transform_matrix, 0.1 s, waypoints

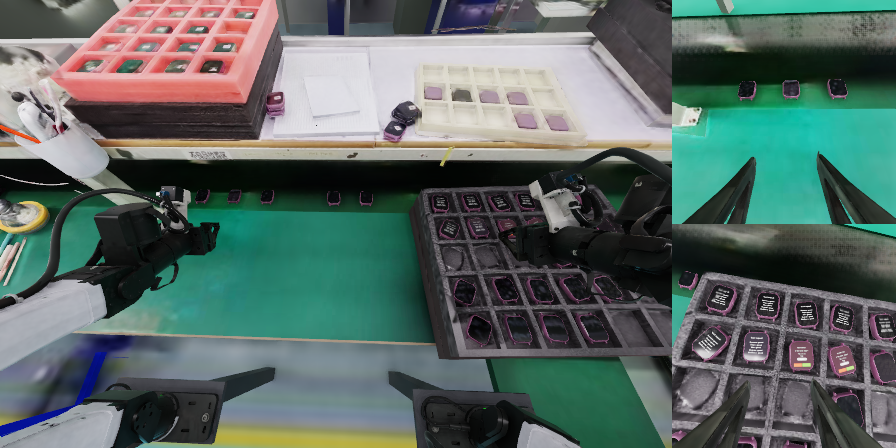R 331 -390 153, 60 4 -80, 17 -98 7, 60. L 371 305 79, 75 1 -66, 2 -100 0, 60. Camera 119 -40 565, 48 3 -88, 3 -100 -2
right matrix: 0.782 0.167 0.601 0.331 0.178 -0.983 0.042 -0.390 0.598 0.074 -0.798 0.153; gripper: 0.060
left matrix: 0.658 0.017 0.753 0.371 0.010 -1.000 0.014 0.305 0.753 -0.001 -0.658 0.079; gripper: 0.060

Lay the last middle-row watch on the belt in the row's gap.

right matrix: 0.734 0.235 0.637 0.332 0.231 -0.969 0.092 -0.430 0.639 0.079 -0.765 0.163
left matrix: 0.654 0.012 0.756 0.371 0.009 -1.000 0.008 0.305 0.756 0.001 -0.654 0.079
